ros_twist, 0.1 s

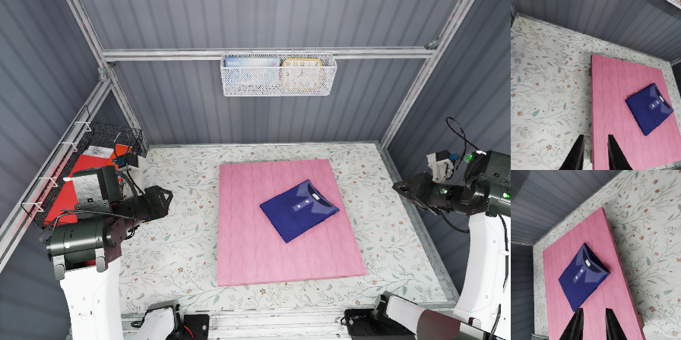R 260 -321 333, 66 34 -67, -18 -79 -58, 21. L 227 280 373, 74 -25 -63, 1 -93 37, 22. Camera -111 73 882, 63 -2 -78, -3 -100 0

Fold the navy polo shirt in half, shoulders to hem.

right_twist: {linear: {x: -0.005, y: -0.003, z: 0.001}, angular: {x: 0.00, y: 0.00, z: 0.00}}
right_gripper: {position: 0.022}
left_twist: {linear: {x: 0.000, y: 0.000, z: 0.000}, angular: {x: 0.00, y: 0.00, z: 0.00}}
left_gripper: {position: 0.023}
